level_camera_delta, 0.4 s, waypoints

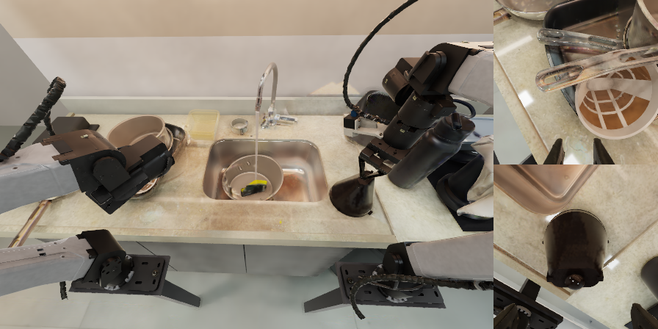R 302 388 301, -2 100 1, 77 1 63, 92. L -322 418 264, -54 73 41, 59 -3 81, 26. Camera 718, -2 78 62, 100 2 0

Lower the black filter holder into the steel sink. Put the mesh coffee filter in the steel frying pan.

R500522509505498500501 L492499533498506501499
